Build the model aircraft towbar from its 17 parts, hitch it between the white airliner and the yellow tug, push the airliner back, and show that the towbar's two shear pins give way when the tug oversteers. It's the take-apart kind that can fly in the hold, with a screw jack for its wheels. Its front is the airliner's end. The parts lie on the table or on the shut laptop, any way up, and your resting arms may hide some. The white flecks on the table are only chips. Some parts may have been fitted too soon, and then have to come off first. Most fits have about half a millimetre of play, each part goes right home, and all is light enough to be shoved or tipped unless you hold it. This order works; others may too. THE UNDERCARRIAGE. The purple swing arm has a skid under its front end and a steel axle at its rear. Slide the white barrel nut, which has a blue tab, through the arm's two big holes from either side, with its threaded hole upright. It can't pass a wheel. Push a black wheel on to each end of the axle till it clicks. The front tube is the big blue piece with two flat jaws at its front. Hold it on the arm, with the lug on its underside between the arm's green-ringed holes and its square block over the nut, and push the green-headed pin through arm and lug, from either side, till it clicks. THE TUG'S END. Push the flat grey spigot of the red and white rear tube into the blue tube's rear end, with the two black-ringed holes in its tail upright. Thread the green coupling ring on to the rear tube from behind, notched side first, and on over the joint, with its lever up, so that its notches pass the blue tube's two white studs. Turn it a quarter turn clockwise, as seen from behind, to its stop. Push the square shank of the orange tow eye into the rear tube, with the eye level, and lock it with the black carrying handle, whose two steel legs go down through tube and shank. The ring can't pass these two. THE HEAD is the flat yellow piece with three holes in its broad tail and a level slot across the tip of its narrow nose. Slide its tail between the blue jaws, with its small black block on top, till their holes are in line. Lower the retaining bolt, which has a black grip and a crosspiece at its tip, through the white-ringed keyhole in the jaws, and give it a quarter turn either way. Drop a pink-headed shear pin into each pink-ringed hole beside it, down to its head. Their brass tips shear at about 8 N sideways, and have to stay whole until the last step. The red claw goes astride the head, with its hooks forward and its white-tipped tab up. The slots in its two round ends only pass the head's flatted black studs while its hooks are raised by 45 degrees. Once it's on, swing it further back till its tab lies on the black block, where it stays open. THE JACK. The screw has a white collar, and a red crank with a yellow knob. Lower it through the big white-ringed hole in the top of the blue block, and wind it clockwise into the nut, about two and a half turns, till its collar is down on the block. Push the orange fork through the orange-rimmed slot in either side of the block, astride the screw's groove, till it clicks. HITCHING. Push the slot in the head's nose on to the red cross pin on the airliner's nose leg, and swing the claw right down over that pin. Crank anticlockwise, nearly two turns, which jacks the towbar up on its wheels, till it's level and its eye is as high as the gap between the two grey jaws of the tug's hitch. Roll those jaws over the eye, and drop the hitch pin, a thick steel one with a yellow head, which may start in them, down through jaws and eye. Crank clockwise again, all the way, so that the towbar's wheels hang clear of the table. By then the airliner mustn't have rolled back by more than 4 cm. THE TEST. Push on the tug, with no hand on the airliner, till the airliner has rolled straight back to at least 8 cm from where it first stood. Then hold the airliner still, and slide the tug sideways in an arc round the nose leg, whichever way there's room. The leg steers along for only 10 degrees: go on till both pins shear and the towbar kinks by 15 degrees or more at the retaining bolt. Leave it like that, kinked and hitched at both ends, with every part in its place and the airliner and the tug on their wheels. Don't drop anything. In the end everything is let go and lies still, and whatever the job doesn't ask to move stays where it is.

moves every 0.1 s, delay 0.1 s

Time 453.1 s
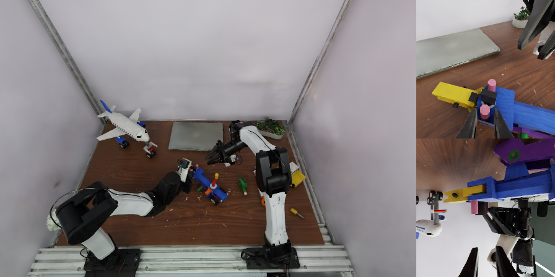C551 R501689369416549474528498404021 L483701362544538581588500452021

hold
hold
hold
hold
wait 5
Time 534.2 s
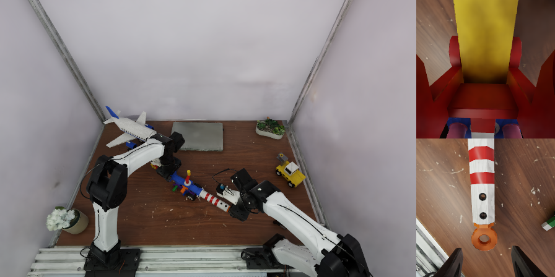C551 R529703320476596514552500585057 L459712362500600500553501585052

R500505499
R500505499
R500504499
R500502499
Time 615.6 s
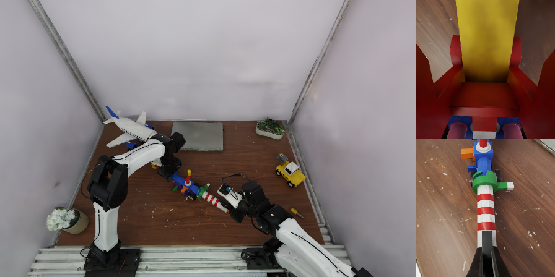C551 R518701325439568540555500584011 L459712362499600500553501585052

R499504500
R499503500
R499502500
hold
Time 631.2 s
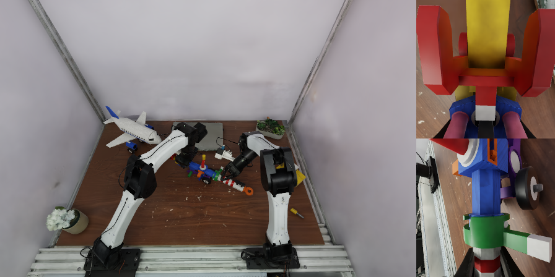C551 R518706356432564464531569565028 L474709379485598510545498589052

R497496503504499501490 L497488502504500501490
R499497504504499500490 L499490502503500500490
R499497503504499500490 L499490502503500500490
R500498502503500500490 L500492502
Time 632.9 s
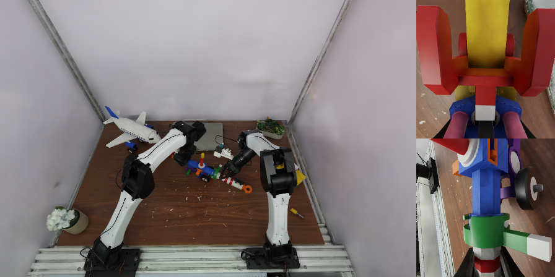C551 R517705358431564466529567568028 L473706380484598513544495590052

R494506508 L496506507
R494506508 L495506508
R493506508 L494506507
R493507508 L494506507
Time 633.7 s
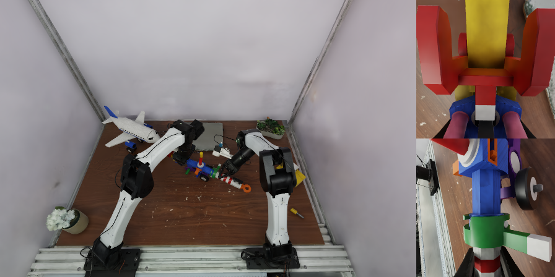C551 R515704358432565466531567568028 L472706381485598513545495589052

R496508507 L496506505
R496508507 L496506505
R496508506 L496506504
R498508504 L498506503
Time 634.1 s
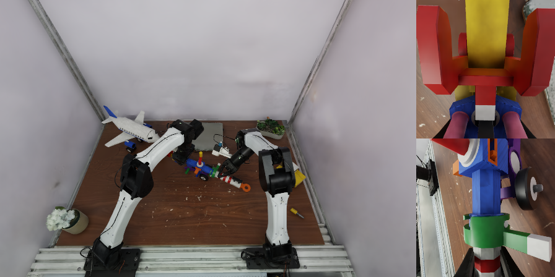C551 R515704359432565466530567568028 L471706382485598513544495590052

R499507502 L500506502
R500505502 L502505502
R501504501 L502504502
R501503501 L502504501
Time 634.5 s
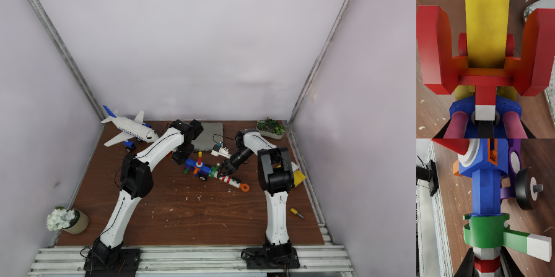C551 R514705360431564466529567568028 L470706382484598513544495590052

R501503500 L503504501
R502502500 L503504501
R502502500 L503504501
R501502500 L504504500
L505505499
R501501500 L505505499
R501500500 L506506499
R500500500 L506506499
L506506499
L506506499
L506506499
L506506499
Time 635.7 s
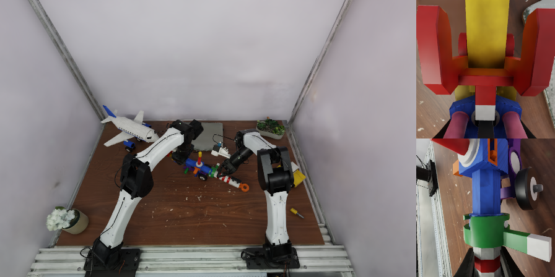C551 R514706360431564466528567569028 L470706382483598514544495590052

L506506498
L506505498
R500498499 L506505498
R500498499 L506505498
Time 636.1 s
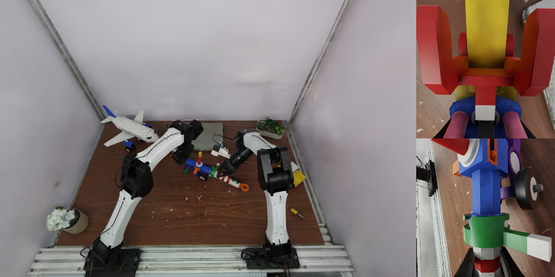C551 R514706360431564467528567569028 L470707383483598514544495590052

R500498499 L505505498
R500498498 L505504497
R500498498 L505504497
R500498498 L505504497
R499497498 L504503497
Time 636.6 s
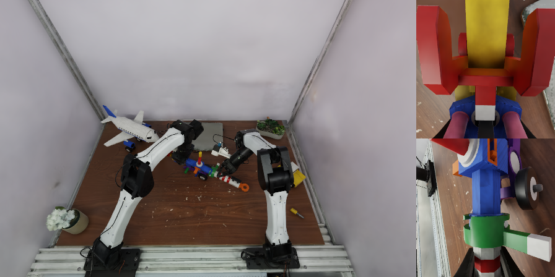C551 R514706361431564467529567569028 L470707383483598514544495590052

R499497499 L504502497
R499497499 L503502497
R499497499 L502502498
R498497499 L501501498
R498497499 L501501499
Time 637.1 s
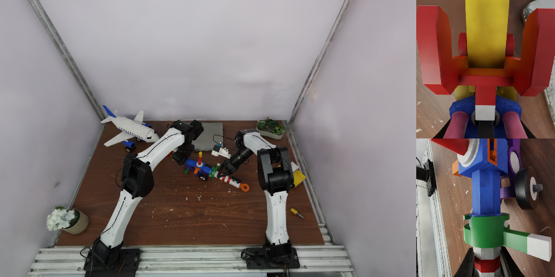C551 R514706360432565466529567568028 L470707383484598513544495590052

R498497500
R499497500
R498498500
R498498501
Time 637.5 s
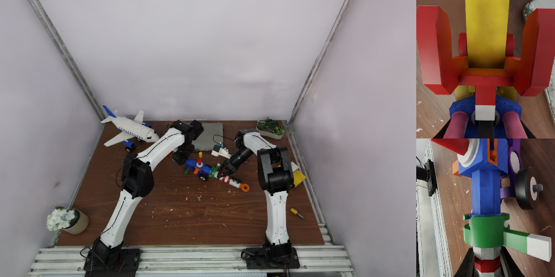C551 R514706360432565466530567568028 L471707382484598513544495590052

R498498501
R500497502 L499500501
R501497503 L499498503
R501497504 L499498504
R501498505 L499498504
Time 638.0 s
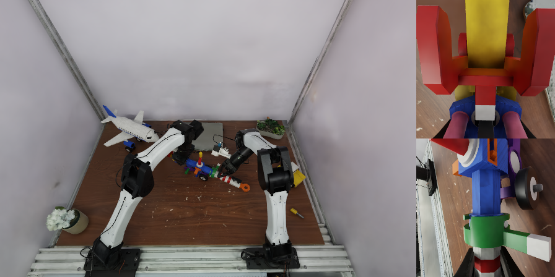C551 R515706360432565466530567568028 L471707383485598513544495590052

R499499504 L498499503
R497500502 L497500502
R496500502 L496500502
R495500502 L496500502
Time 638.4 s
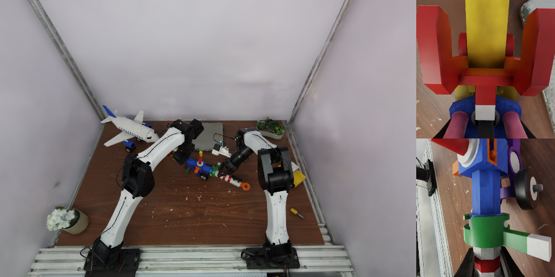C551 R515705361432565466530567568028 L471707383485598513544495590052

R494500503 L495500503
R493500503 L494499503
R493500503 L494500503
R494500502 L494500503
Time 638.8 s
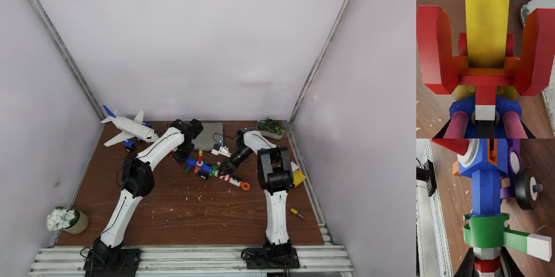C551 R514705361432565466530567568028 L471707384485598513543495590052

R494500502 L495500502
R495500502 L496500502
R495500502 L496499502
R496500502 L496499502
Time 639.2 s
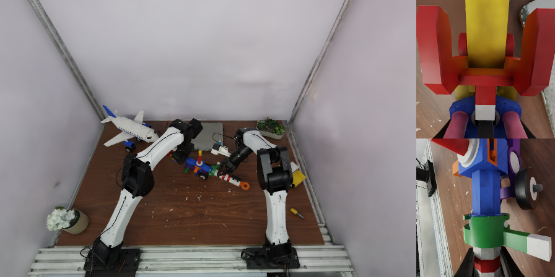C551 R514705362432565466530567568028 L470707384485598513543495590052

R496500501 L496499501
R497500501 L496499500
R497499501 L497499500
R498499501 L497499500
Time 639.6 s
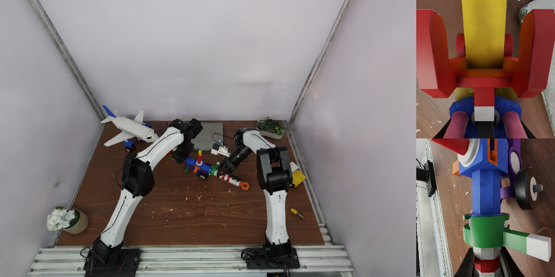C551 R514705362432565466530567568028 L470707384485598513544495590052

R498499501 L497499500
L498499500
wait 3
R498499501
R498499501 L499499501
R497498502 L498499501
R497498502 L498499501
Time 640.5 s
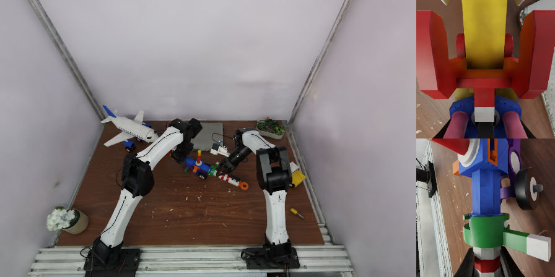C551 R513705362432565466530567568028 L469707384484598513544495590052

R497498502 L497500501
R497498503 L497500502
R496498504 L496500502
R496498504 L495500502
R496498504 L495500502
R496498504 L496500502
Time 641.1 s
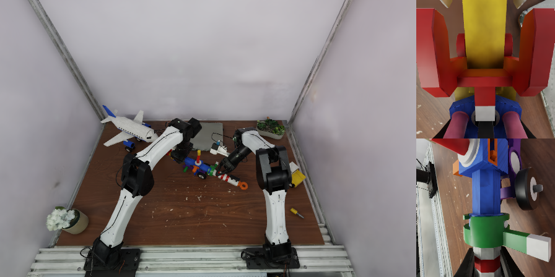C551 R512705362431564466530567568028 L469707384484598513544495590052

R497498504 L496500502
R498498504 L497500502
R498498504 L498500502
R498498503 L498499502
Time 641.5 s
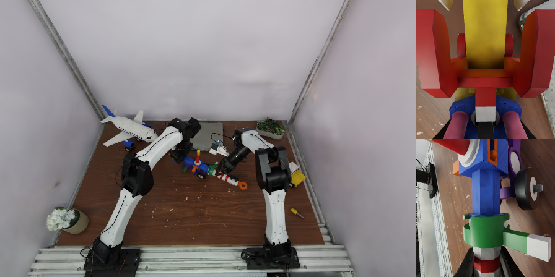C551 R512706362431564466529568568028 L468707385484598513544496590052

R499498503
R500498502
R500498501
R500498500
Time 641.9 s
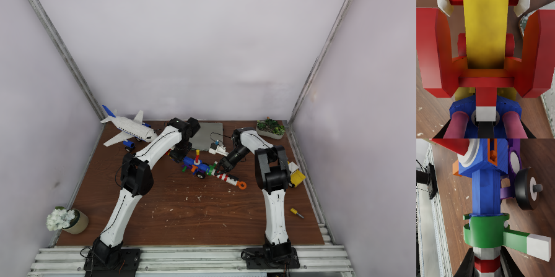C551 R511706363431564466530567568028 L467707385484598512544496590052

R500498500
R500498500
R500498500
hold
R501499501 L500499500500500499515
L499499501501500500515
R501500501501500499490 L501498501501499499511
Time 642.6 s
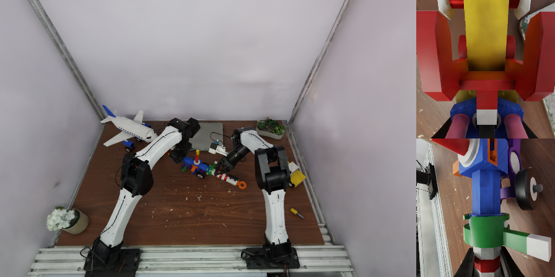C551 R511705363431564466530567568028 L466708385481598512545498589060

R501503500 L506494504502498496500
R501503500 L509488502503498494500
R501503500 L511482501504498494500
R501503500 L512474500506498494500
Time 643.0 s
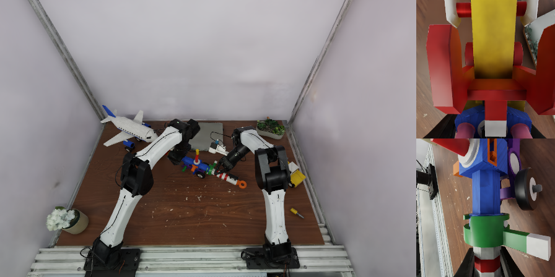C551 R511705363431564466530568567028 L465708384479597512546499589066

R501503500 L512465500508498493500
R501503500 L510454500510497493500
R501503500 L510446500512497491500
R501503500 L506447503512497491500
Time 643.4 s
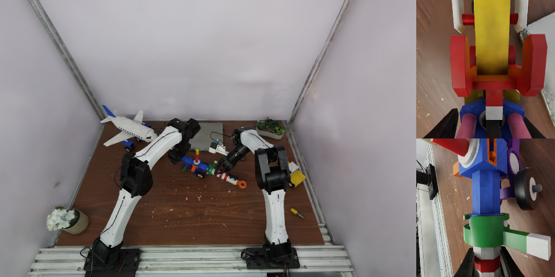C551 R511705363431564466530567568028 L464704384477596515547497588066

R501503499 L502452506511497492500
R501502499 L499463509510497492460
R501501499 L499473512509498492460
L494479512508497493477
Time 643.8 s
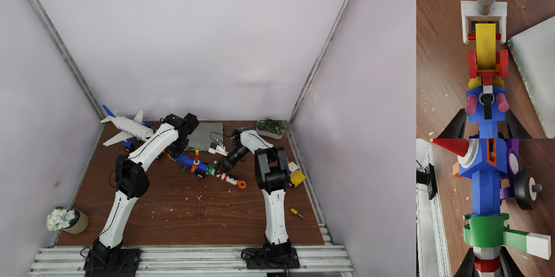C551 R510705363431564467529567568028 L463696385477595521547492588038

R503501498 L489482516509496494495
R503501498 L491485519510496495500
R504501498 L487488522510496496500
R504500498 L484491523510495497500
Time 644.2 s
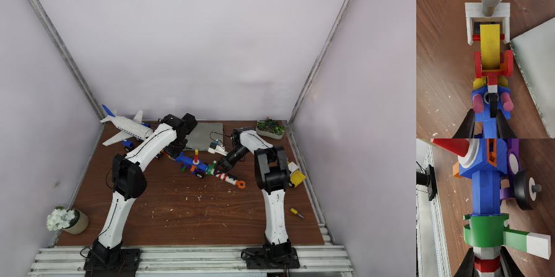C551 R510705364431564467529567568028 L462695384477595522548491587026

R504500498 L481494524510495498500
R504500498 L478495526510494500500
R504500498 L475496527510493502500
R504500498 L471497529510493504500
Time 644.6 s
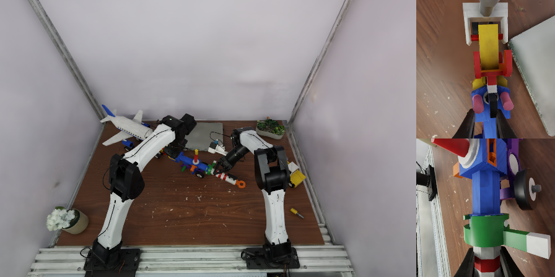C551 R510705364431564467529567568027 L461695384479595524550489586026

R504500497 L467497530511492506500
R504500497 L463497532512492508500
R505501497 L460497534512491509500
R506501496 L458497534513491511500
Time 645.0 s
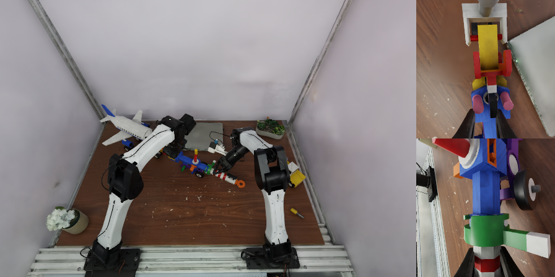C551 R509705364430564468529567568027 L461695385478594525550488586026

R506501496499498497490 L456497535513491512500
R507501495499498497490 L456496534512491511500
R508501494498498497490 L457496533511491511500
R509501494498498496490 L461493530511491510500
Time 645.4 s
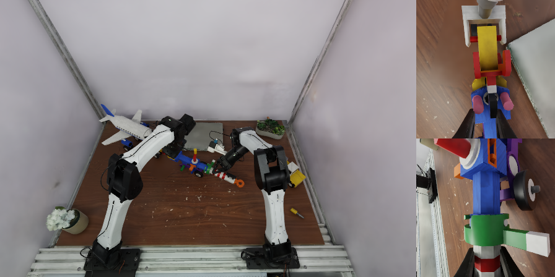C551 R509705365429563469529567569027 L460695385477594526550488586026

R509501494498498496490 L464489528511490510500
R509501494498498496490 L469484525511490510500
R509501494498498496490 L473480523512490510500
R509502494498498496490 L474479522512490509500
R509502494498498496490 L477478521513491509500
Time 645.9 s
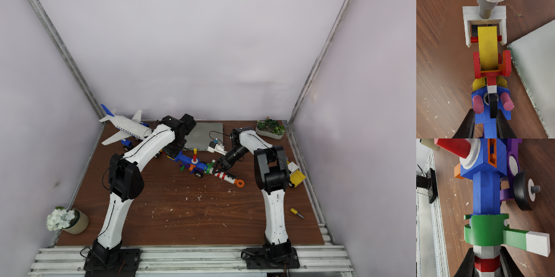C551 R509705365429563469529567569027 L460695385476594525550490586026

R509502494498498496490 L481476519513491508500
R509502494498498496490 L483475518513491507500
R509502494498498496490 L485474517513492506500
R509502494499498496490 L486474517513492504500
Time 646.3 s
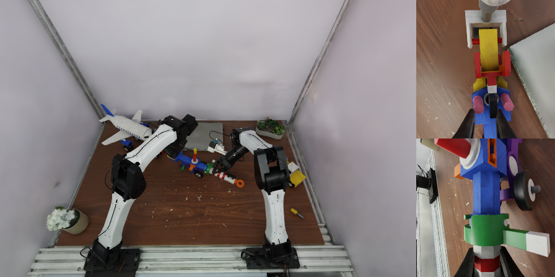C551 R509705365429563468529567568027 L460695385472592526549491587026

R509502495499498496490 L489474516513493503500
R509502495499498496490 L493474516513493502500
R508502495499498496490 L498476514512494500500
R505502495498499496490 L506484511509495496500
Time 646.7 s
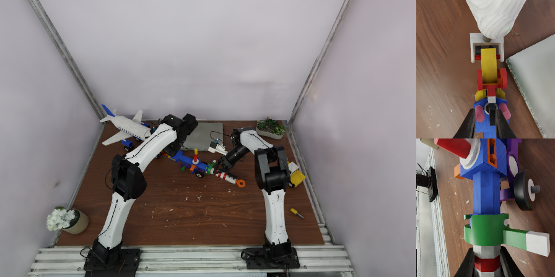C551 R510705364429563468529567569027 L456691386464588530548490587025

R501502496498499497490 L510491509507496493500
R499501497498500497490 L512494508506497492500
R499500497 L514496508506497491500
R498500498 L514496508506497491500
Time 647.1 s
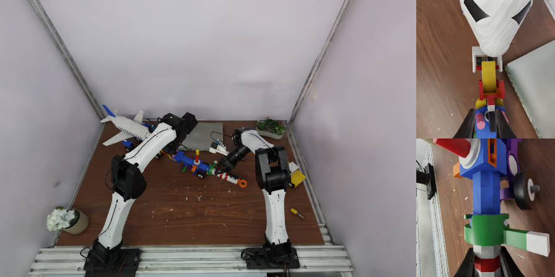C551 R512705364431565467529566569027 L454689387461586532548490587025

L514496508505497491500
L513496508505497491500
L512497507504498492500
L509502503501499495500
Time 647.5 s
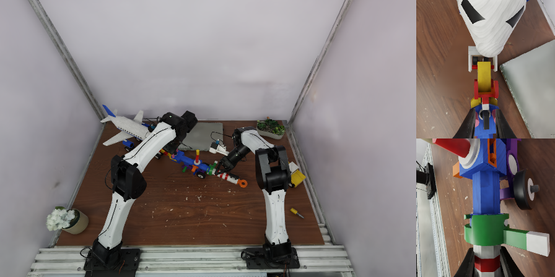C551 R512705364431565467530566569027 L456687388463586534545484588025

L506502501500500497500
L503502501
L501503500
L500503500
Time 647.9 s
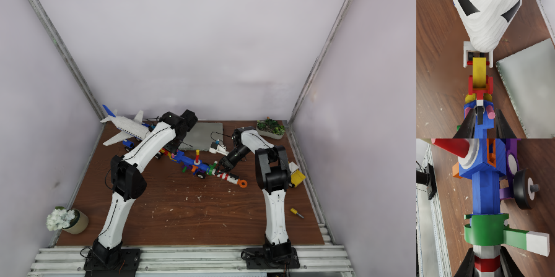C551 R511705363431565467530567568027 L457687389467587535543481588025

L500503500
L500503500
L500502500
L499500499
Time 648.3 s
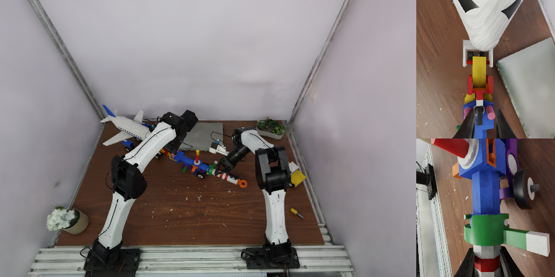C551 R511705363432565467530567568027 L458688389467588535544482588025

L499498499
L499498499
L499498499
L499498499
L499498499
L499498499
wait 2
R501499502501500501490
R502498502502500502490
R502497502502500503490
R502496502503500504490
R501496502503500505490
R501495502503500505490
R499495502503500505490
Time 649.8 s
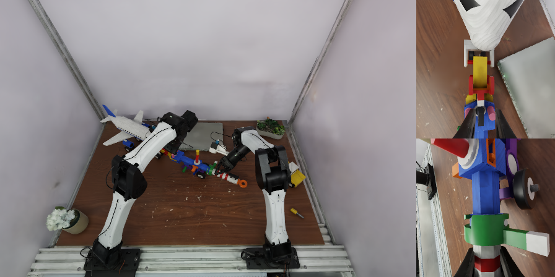C551 R511705363432565467530567568027 L458688389466588534544482588025

R498495501503500505490
R497495502503500505490
R497495502502500505490
R497495502502500505490
R497495502502500505490
R497495502502500505490
R497495502503500505490
R497495502502500505490
R497495502502501505490
R497495501501501504490
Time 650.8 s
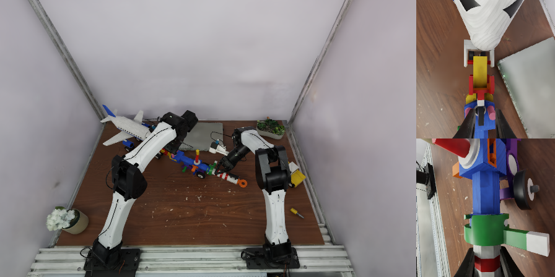C551 R511705364432565467530566569027 L458688389466588534544482588025

R497495501501501504490
R497495501500501504490
R497495500500501504490
R498496500
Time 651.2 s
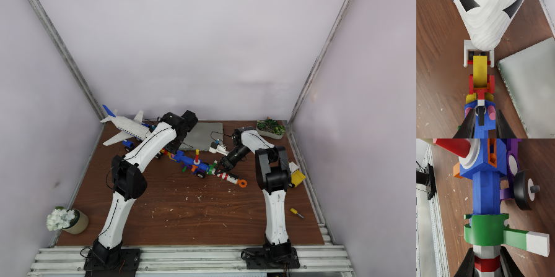C551 R511705364430564468529566569027 L458688389466588534544482588025

R498497500
R498497501
R498497501
R499498502 L500504500498501494500
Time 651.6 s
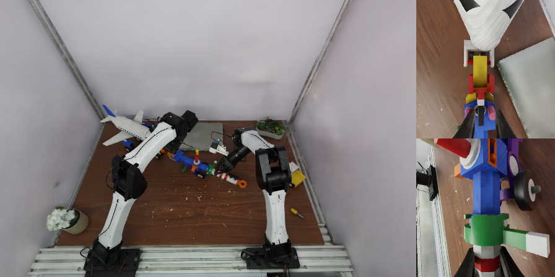C551 R511705363430563468529567569027 L458688389466588534544482588025

R499498502 L501508499496503488500
R499498502 L502512499495503486500
R498498501 L502514502494502486500
R499498501 L502515506495502487500
